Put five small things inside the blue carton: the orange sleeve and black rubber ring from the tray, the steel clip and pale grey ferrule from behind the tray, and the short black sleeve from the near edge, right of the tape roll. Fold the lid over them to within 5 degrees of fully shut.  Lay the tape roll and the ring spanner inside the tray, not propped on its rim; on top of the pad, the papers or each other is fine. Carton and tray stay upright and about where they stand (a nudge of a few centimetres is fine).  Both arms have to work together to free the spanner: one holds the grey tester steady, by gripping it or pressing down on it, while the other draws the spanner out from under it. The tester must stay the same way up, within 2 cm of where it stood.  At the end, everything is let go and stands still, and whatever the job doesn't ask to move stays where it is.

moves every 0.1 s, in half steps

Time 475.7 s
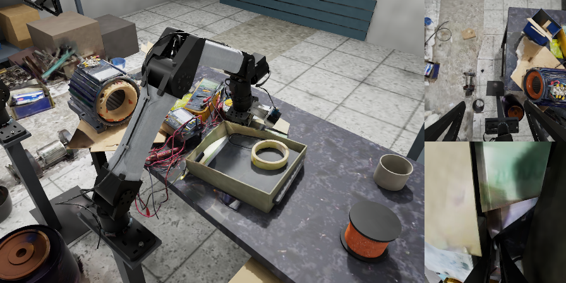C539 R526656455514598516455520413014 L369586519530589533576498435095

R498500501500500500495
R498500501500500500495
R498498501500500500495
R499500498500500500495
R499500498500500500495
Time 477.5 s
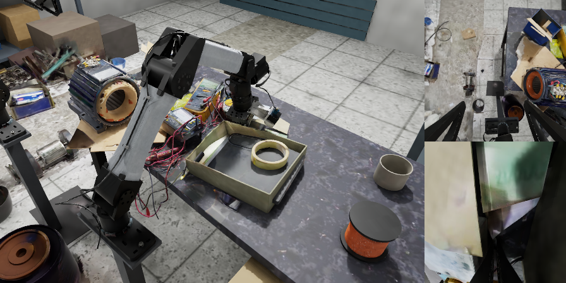C539 R526656455514598516455521413006 L369586519530589533576498435095

R498460497
R498438497
R499418498
R505388507509500491500
R510368510517500486500
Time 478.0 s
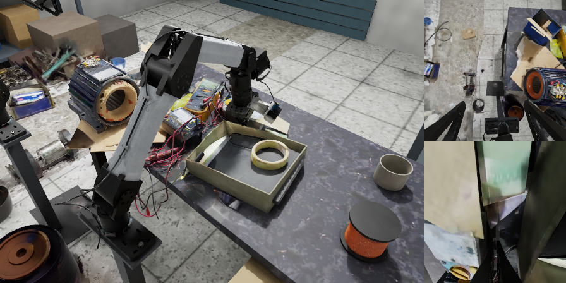C539 R525650454513598514454519413006 L369586519530589533576498435095

R508350519522494480500
R509342528527490476500
R502362545526478474500
R493384561523466474500
R482416576517454476500
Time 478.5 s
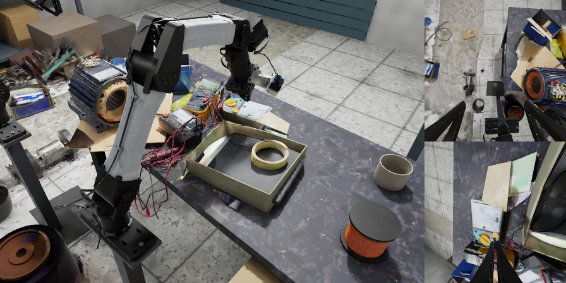C539 R526629459523594527464534413006 L369586519530589533576498435095

R477436586514448475500
R479448593514444475500
R479462595513442476500
R477478599511442478500
R474490599508440477500
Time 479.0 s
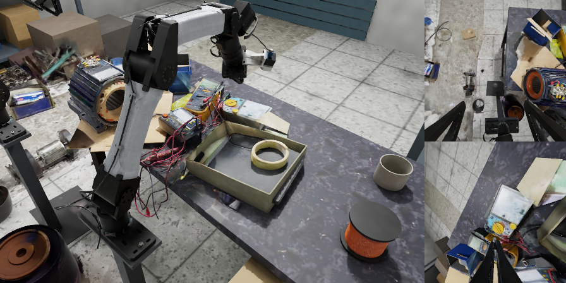C539 R521623473525589538497540408006 L369586519530589533576498435095

R469492599508440477500
R468484601512440475500
R465480600514442475500
R462478600514442475500
R459480599514442475500
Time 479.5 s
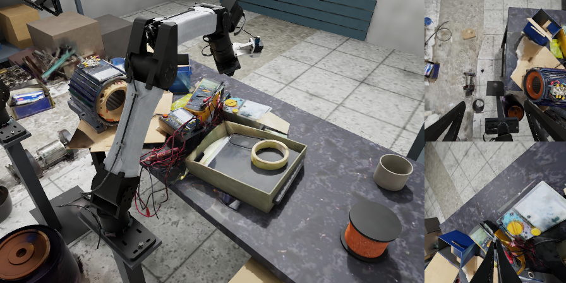C539 R514624487522586546530539413006 L369586519530589533576498435095

R458480600515442473500
R453482596515442473500
R451480595515442473500
R447478595517442471500
R446478594517442471500
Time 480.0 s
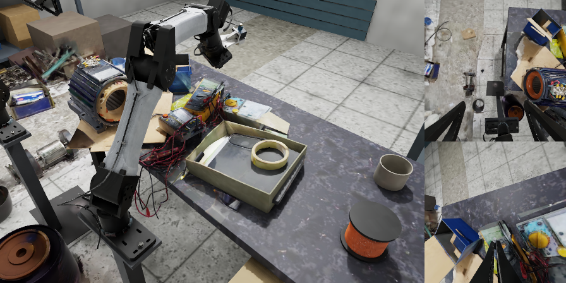C539 R505624501518582555561535429006 L369586519530589533576498435095

R442478592518442470500
R439478591519442472500
R437480588519442472500
R434478587521442471500
R430478585521444471500
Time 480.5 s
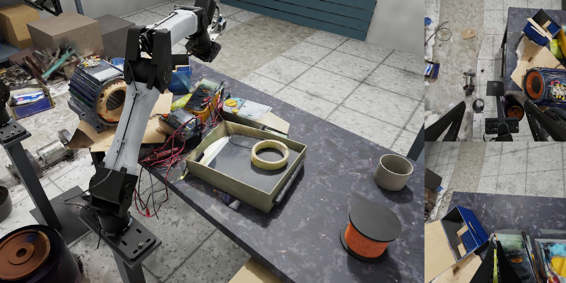C539 R494624513512577563584526453006 L369586519530589533576498435095

R426476583521444471500
R425476581523444470500
R423476578523444470500
R419482573523444470500
R418484574524444468500
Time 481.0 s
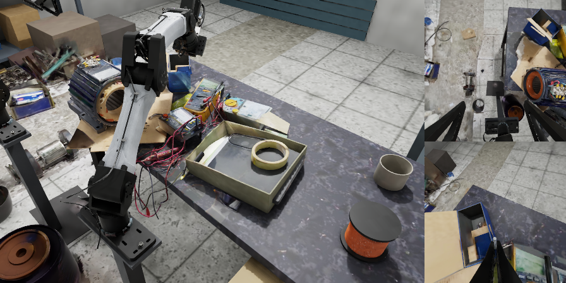C539 R481624524504572569597512481006 L369586519530589533576498435095

R420500568521448471500
R424512563519452475500
R441530551513460481500
R455536541511470488500
R471524532510478493500
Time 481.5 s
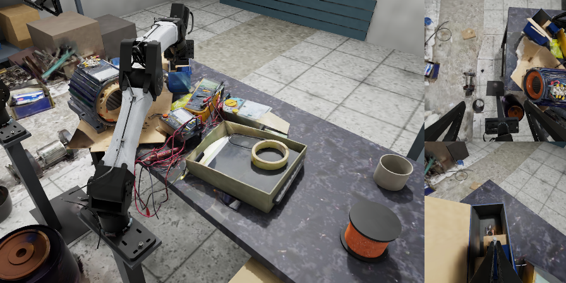C539 R471632531498571570600500502006 L369586519530589533576498435095

R481518528509484496500
R483516524509486499500
R483514524507488500500
R482512523508488501500
R483508521508488501500
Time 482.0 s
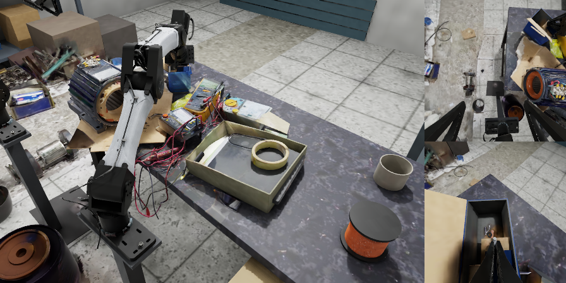C539 R471638531498572569600499505006 L369586519530589533576498435095

R482508520507490503500
R482508520507490503500
R481512518507490503500
R481510515505490504500
R481506515507490503500
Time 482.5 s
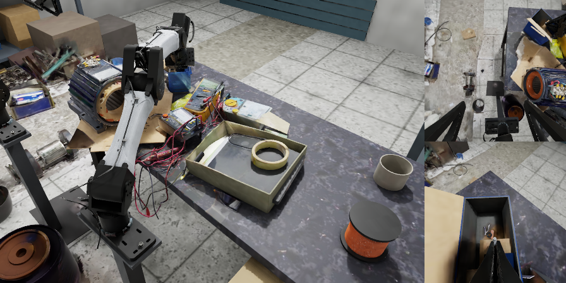C539 R471640531498573568600499505006 L369586519530589533576498435095

R481504515507490503500
R481502515507490503500
R481502515507490503500
R483502517507490503500
R481502515507490503500
R483500517507490503500
R481496515508490504500
R481496515508490504500
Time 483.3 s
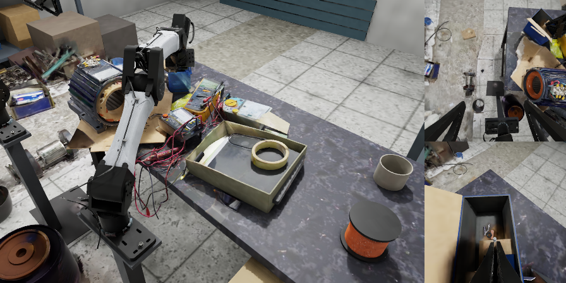C539 R471641532497573568600499505006 L369586519530589533576498435095

R481496515507490503500
R481496515507490503500
R481496515507490503500
R481494515507490503500
R481494515508490504500
R481492515509490503500
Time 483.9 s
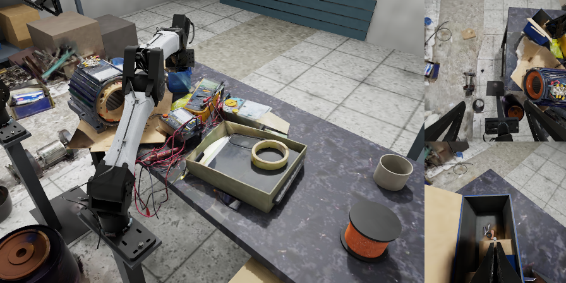C539 R471642532497574568600499505006 L369586519530589533576498435095

R481492515509490503500
R483492514507490503500
R483484514509490503500
R483484514509490503500
R483486514509490503500
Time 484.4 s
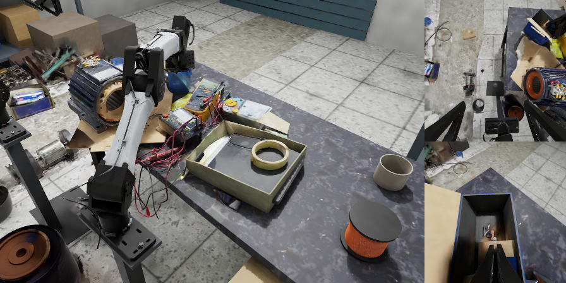C539 R471643532497573568600499505006 L369586519530589533576498435095

R483484514508492504500
R483484514507492503500
R483482514507492503500
R483484514509492503500
R482494513507492503500
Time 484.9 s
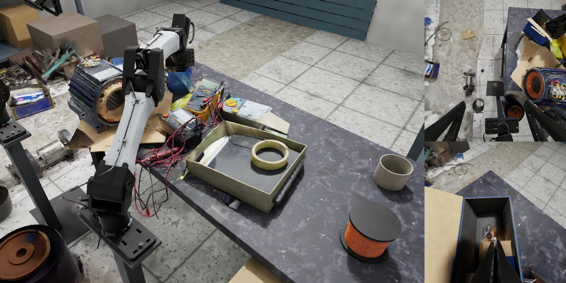C539 R471642532497573568600499506006 L369586519530589533576498435095

R484496511507492503500
R483482514509492503500
R483482514509492503500
R483484514508492504500
R485482513508492504500
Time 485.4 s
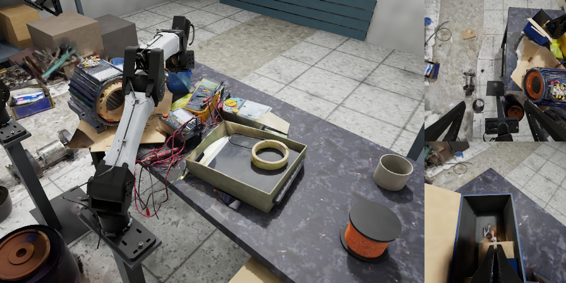C539 R471643532497573568600499506006 L369586519530589533576498435095

R482482513508492504500
R483482514508492504500
R483482514508492504500
R483482514509492503514
R483484514509492503507
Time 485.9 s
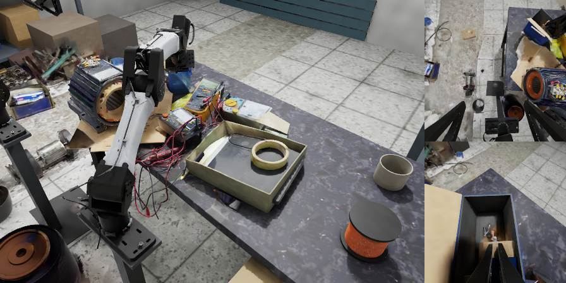C539 R470643532497573568600499506013 L369586519530589533576498435095

R483486514508492504500
R484484511507492503500
R484484511507492503500
R485484513507492503500
R485484513508492504500
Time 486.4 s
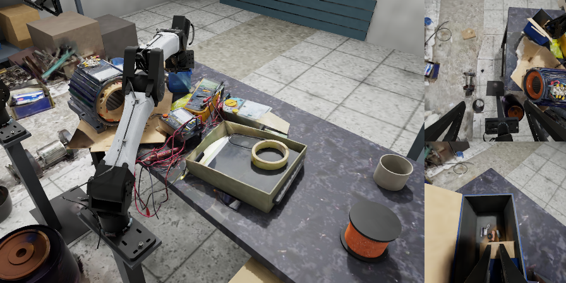C539 R470643532497573568600499506013 L369586519530589533576498435095

R485460513511492502500
R486438515516492501500
R486410515520492501500
R486380515526492499500
R486366515529492499500
R489344505528496502500
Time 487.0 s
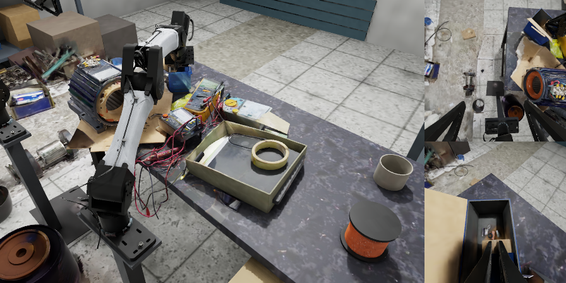C539 R470636532497571570600498506013 L369586519530589533576498435095

R493338497528500505500
R494362495525502507500
R503388473513512515505
R510408459506520523505
R518426446499528530505
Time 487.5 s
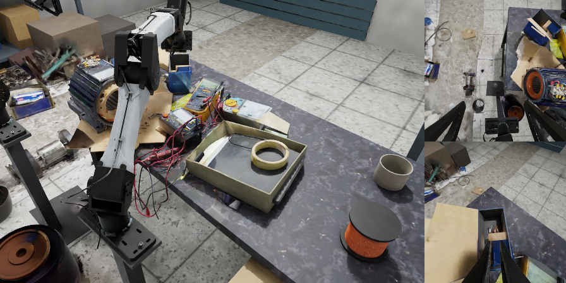C539 R470622527498569572600504499018 L369586519530589533576498435095

R525432438496534532500
R529438433496538532500
R527444430496540532500
R521450425495540531500 L514508510503504498495
R519450426495540531500 L529514521507508495495
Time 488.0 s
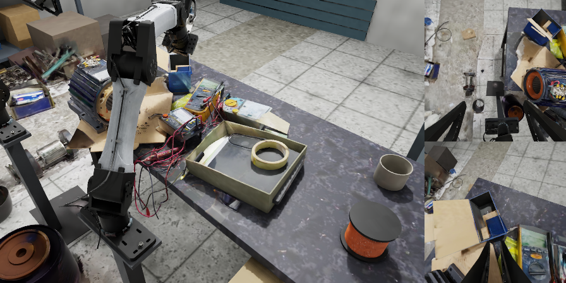C539 R475619512502577564594520473019 L369586519531589533576498435092

R518452424496542529500 L550526536509514491490
R518454421495544528500 L565532545514518488492
R516460418495544528500 L577536551517524486488
R514460419496544525500 L584536554519526485492
R512466416496544525505 L588534553521528481487
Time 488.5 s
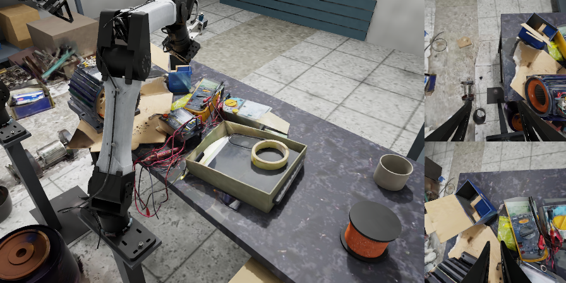C539 R479618494506584555579530446020 L380594525538586534568498427073

R512468416494544523505 L591532551522528480491
R510472417496542522500 L593534542524528478486
R509474418496542522500 L595532539525530480491
R505478416497542519500 L596532533526530477486
R503478417495542518500 L597532530527532476490
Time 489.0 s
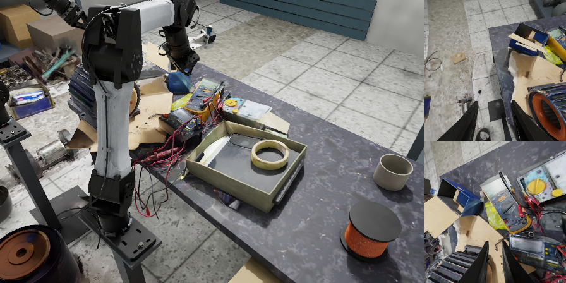C539 R480618476508589545557533425023 L395604530551579534556500417052

R500482417495542518500 L595534521527532476484
R502484418497542517500 L596534516529534475490
R500488417496542515505 L595532507531536474484
R500490417496542515505 L595532500532536473489
R498496421493542515500 L591530490534536472483
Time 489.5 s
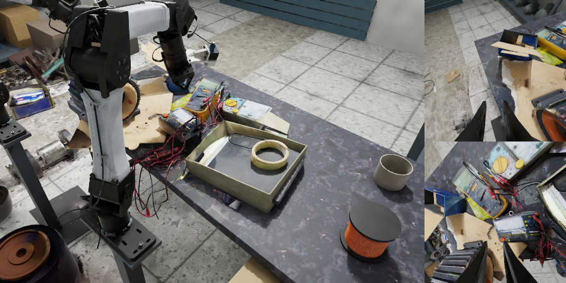C539 R479620458509593535533531411028 L409616529566569531539505408026

R498506421492542513500 L591526483534536469489
R499522435486536512500 L585520482533534470485
R498530452485528510500 L577512488529528472490
R500528468489522508500 L568504492526524474495
R501528480490514507500 L558498496521518478500
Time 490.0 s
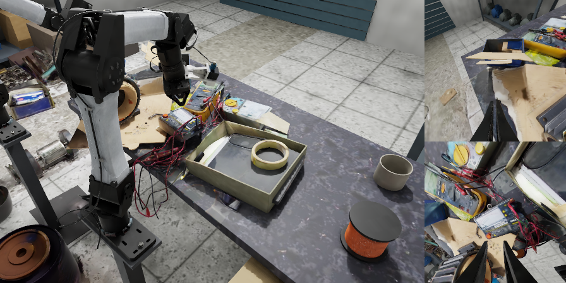C539 R478626447509597524513523404028 L422624525578557527524513404006

R502526489490510507500 L549498497518512480500
R504522499492506506500 L540498499514510485500
R503522500491504504500 L532502497511508488500
R503520500492502503500 L528504498508506490500
R503512500 L522504497507504493500
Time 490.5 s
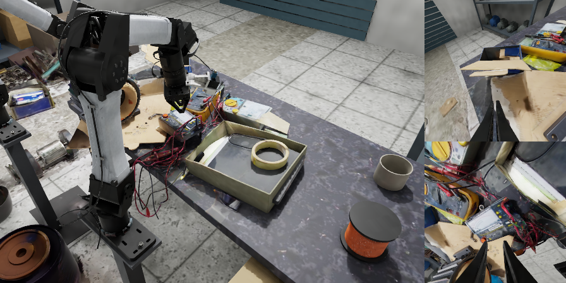C539 R478631445507598519510518402028 L428625525582550527521517404006

R504512502495500503500 L522506497505504494500
R502516503495500503500 L522508500505502494500
R502520503493500505500 L518510502504502495500
R502512503 L514508502
R502506503 L509504503
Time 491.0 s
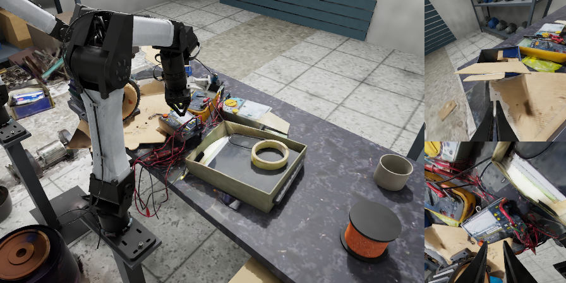C539 R479634445506599516509515402028 L430627524583549526520518404006

R502500503 L507500503
R501500504 L507500503
R501500504 L506502501
R501500504 L506502501
R501500504 L506502501
R501500504 L506502501
R501498504 L506502501
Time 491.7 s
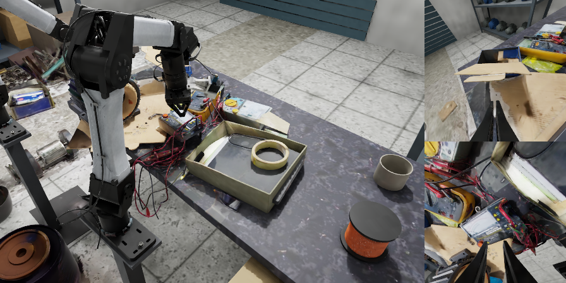C539 R479634445506599515509514401028 L430626524584548526520518404006

R501496504 L506502501
R501494504 L506504501
R500492507 L503504500
R500492507
R500492507
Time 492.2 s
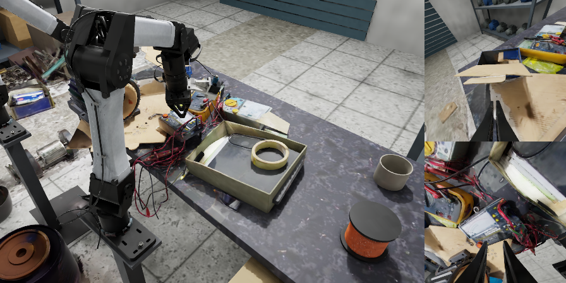C539 R479635445506599514509514401028 L431626525584547526520519404006

R500492507
R500492507
R500492507
R500492507
R499494506
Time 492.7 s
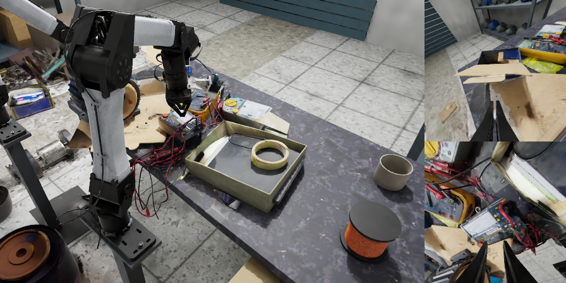C539 R479634445506599515509514401028 L431627525584547526520519404006

hold
hold
hold
L516496499
L530494498
L548488498500502500500
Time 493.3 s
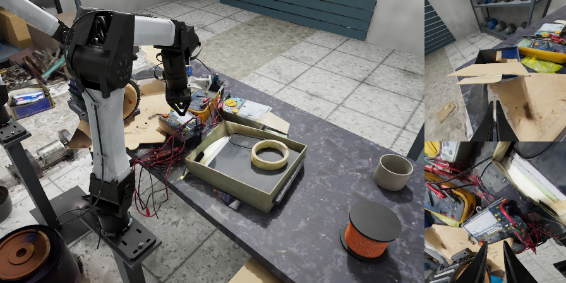C539 R479633445505599515509515401028 L433628523584548525519518403006

L559474505
L562460508
L559458508500500503500
L557458509496498508500
L557460512495498513500
